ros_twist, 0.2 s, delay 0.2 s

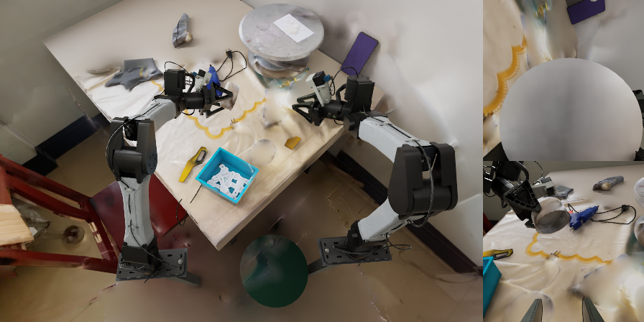R 422 -175 200, 53 78 -33, 79 -60 -12, 35. L 511 57 133, 18 -94 -30, -20 -33 92, 89. Camera -121 28 870, 47 -1 -88, -7 -100 -2

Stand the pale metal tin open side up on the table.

right_twist: {linear: {x: 0.030, y: 0.052, z: -0.044}, angular: {x: 0.12, y: -0.11, z: 0.24}}
right_gripper: {position: 0.034}
left_twist: {linear: {x: -0.002, y: -0.075, z: 0.007}, angular: {x: -0.30, y: 0.19, z: 0.00}}
left_gripper: {position: 0.048}
